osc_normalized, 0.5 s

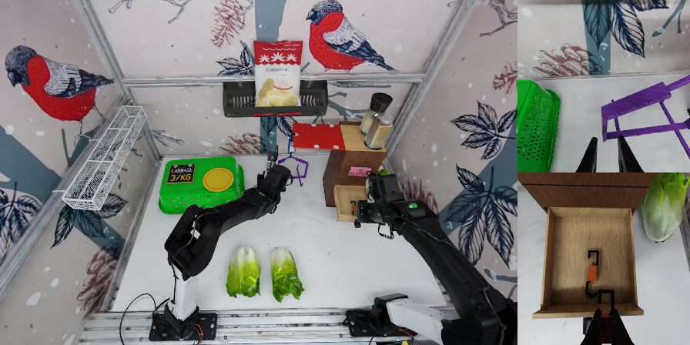R 293 -294 190, 55 -11 -83, -12 -99 5, 10. L 475 14 183, 91 -6 -41, -7 -100 0, 18. Camera -130 67 884, 66 0 -75, -2 -100 -1

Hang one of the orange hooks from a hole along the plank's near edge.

[-0.113, 0.133, 0.045, -0.382, 0.030, 0.410, 1.00, -0.119, -0.031, -0.034, -0.166, 0.250, -0.097, 0.62]
